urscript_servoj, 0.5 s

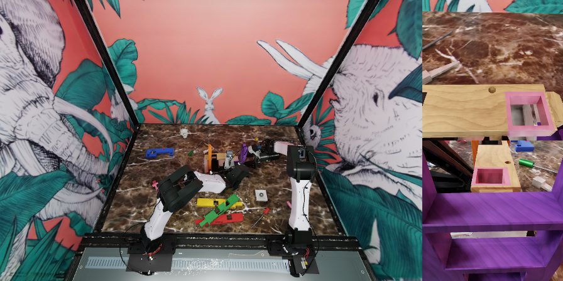R joints 2 138 93 -52 -74 -98, 413 -134 53, -4 96 -26, 100 4 1, 54. L joints -57 121 70 11 -53 -33, 380 -37 82, 91 4 -40, 5 -100 0, 8. Camera -129 56 874, 64 -1 -77, 1 -100 1
servoj([0.0264, 2.4005, 1.6196, -0.9105, -1.2891, -1.7129]) # right
rq_move(114) # right
servoj([-0.9920, 2.1067, 1.2275, 0.1858, -0.9214, -0.5837]) # left
rq_move(234) # left

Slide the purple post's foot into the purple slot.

servoj([0.0518, 2.3975, 1.6163, -0.8684, -1.3076, -1.6584]) # right
rq_move(150) # right
rq_move(242) # left
